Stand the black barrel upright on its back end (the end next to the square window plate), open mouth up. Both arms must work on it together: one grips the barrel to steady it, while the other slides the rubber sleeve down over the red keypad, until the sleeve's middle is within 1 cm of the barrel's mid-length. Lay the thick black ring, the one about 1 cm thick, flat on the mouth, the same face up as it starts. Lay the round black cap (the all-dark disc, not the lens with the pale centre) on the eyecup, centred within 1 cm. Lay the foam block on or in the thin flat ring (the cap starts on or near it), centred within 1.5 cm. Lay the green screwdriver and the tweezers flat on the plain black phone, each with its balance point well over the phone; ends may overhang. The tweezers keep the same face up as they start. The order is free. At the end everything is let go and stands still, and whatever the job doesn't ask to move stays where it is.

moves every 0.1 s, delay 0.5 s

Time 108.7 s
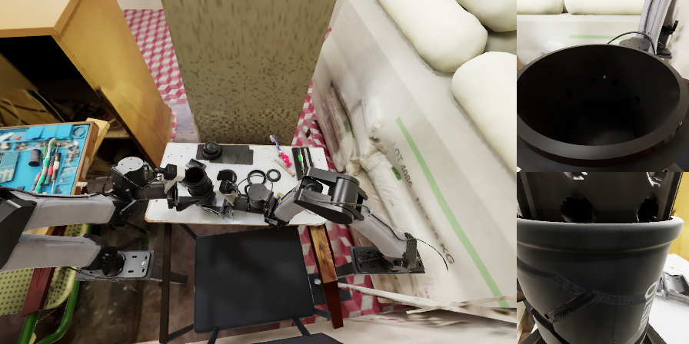C561 R458670320401506515515500599083 L461652319595525517519497402085

R508486500501500502500 L490489500503501498500
R517474501502500504500 L480483495503502497500
R517471501502500505500 L480483493502503497500
R523462502503500506500 L479486489502504499500
R529460502502500505500 L477493488499504500500
R526467501502500504500 L481496490498503501500
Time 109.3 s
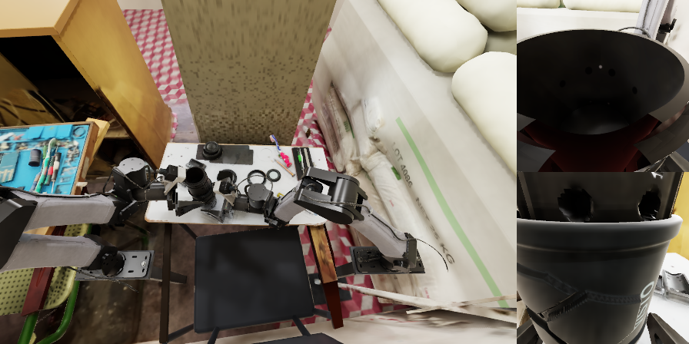C561 R459670320401507515515500599091 L460652319595526516518495402091

R524463506501501505500 L483497493498503501500
R525462510500503504500 L484498496498503501500
R528466511499503502500 L483495500
R528466517497505500500 L484493506501500502500
R528471521495506498500 L486494508501500504500
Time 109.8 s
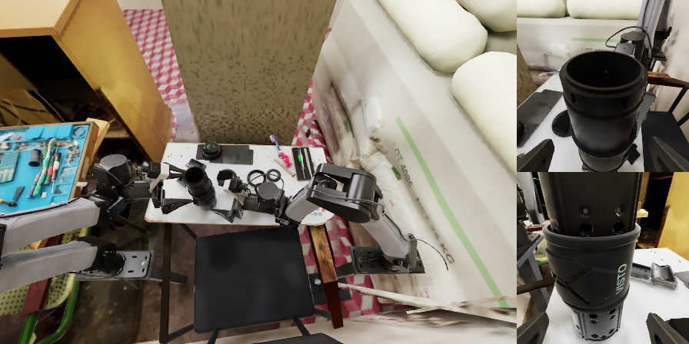C561 R469664320402510518518501598091 L451646318596522519520497402091

R530478523492507495500 L485496512501499505500
R534483520491509493500 L484504520500498508500
R536487517490509492500 L484512527498496511500
R536491513490509492500 L484516531497495512500
R536495511490510492500 L488516537498494515500
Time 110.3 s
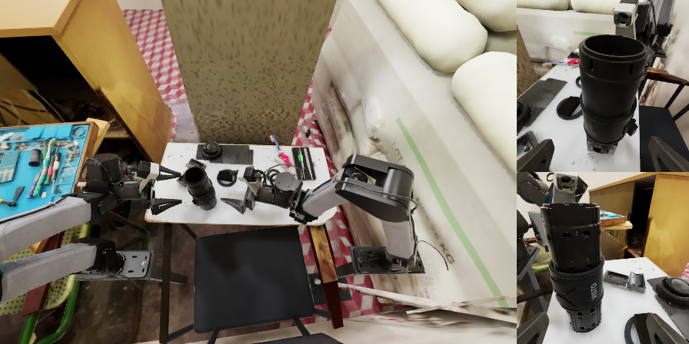C561 R479650325403508524524502597091 L444648319594526520522494403091

R537498509490510492500 L491516542498494516500
R538500506489510492500 L494515545498494518500
R529502505491508493500 L496511535499495515500
R528503504491508493500 L507505531498495514500
R530505503491508493500 L516500530496493513500
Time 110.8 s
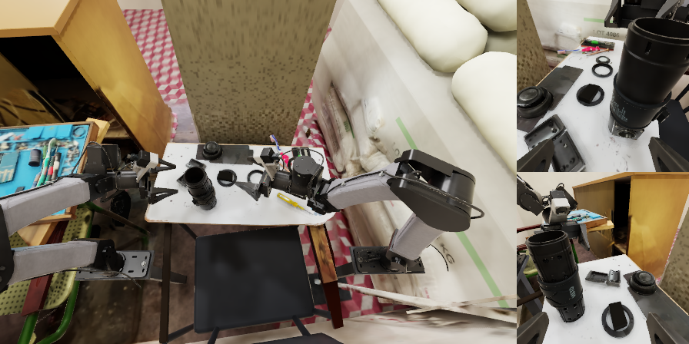C561 R492640331407515534535508593091 L439652330590537524528493404091

R536504502490509492500 L523496536494491514500
R527503503493508494500 L514496529494491510500
R526503502493507495500 L516494525494491509500
R528508501492507494500 L521493520493491509500
R534508500491509493500 L530488523493491510500
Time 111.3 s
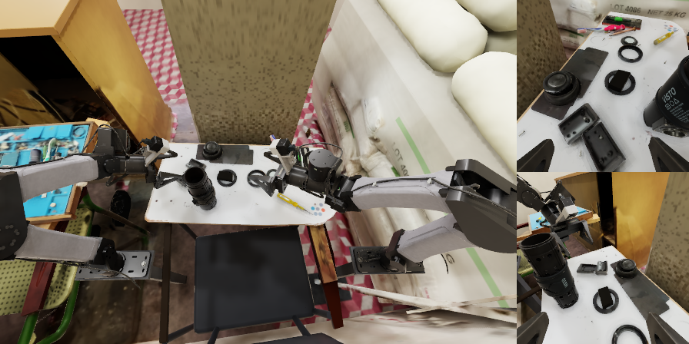C561 R503637332412524541544513589091 L440656344581552528534498406091

R527504501493507495500 L525488519494492508500
R527504500493507494500 L523490520494490509500
R530509499491508493500 L524493519493489510500
R536509498491509492500 L532492520493490512500
R536508496491509493500 L536494515494489512500
